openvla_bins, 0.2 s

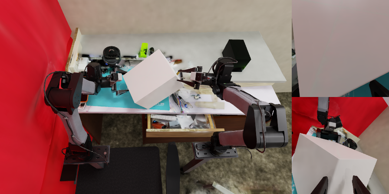R 158 -97 798, -98 -14 17, 12 -99 -11, 38. L -94 -81 922, 97 -5 22, 9 98 -17, 92. Camera 861, 1 -50 -86

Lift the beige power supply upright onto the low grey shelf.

128 128 128 127 128 127 103 128 127 128 127 130 128 253
